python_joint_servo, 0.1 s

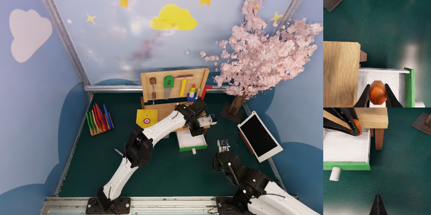R joints 44 33 22 -35 27 26, 199 -217 130, 76 9 -64, 12 -99 -1, 0. L joints -50 135 128 -57 15 27, 328 -151 142, 9 -50 -86, -99 -16 -1, 23. Camera -124 68 897, 63 -1 -77, -1 -100 1
right.servo_j([0.764, 0.567, 0.389, -0.614, 0.466, 0.447])
right.gripper.move(0.000)
left.servo_j([-0.871, 2.349, 2.229, -0.988, 0.260, 0.477])
left.gripper.move(0.023)

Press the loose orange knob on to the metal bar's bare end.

left.servo_j([-0.870, 2.351, 2.245, -1.010, 0.262, 0.477])
left.gripper.move(0.000)
